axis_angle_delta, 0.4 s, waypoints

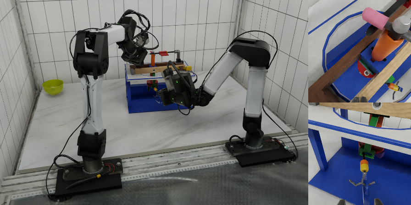R 298 -18 126, 92 30 -26, 32 -95 5, 28. L 411 54 224, 46 -47 -75, -71 -70 1, 0. Camera -759 259 685, 85 -19 -49, -22 -98 0

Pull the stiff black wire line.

right position: 1.9 0.0 -0.9; rotation: -0.67 -0.67 -0.31 1.5; gripper: 2.8
left position: 0.1 -0.2 0.4; rotation: -0.46 -0.88 -0.14 0.8
